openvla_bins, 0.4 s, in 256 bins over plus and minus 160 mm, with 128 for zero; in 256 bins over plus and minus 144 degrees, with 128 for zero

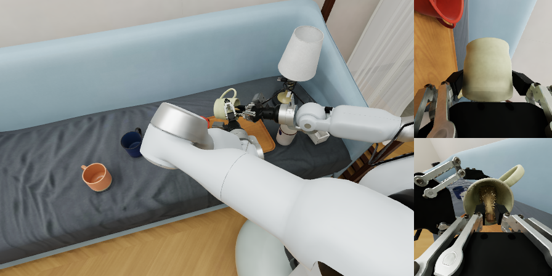R 101 -111 1006, -88 -12 45, 41 -68 61, 22. L 83 -119 1014, -11 -62 78, -21 -75 -62, 85. Camera 974, 0 -55 -84

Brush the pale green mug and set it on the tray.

128 128 128 100 124 142 0 128 128 128 128 128 128 114
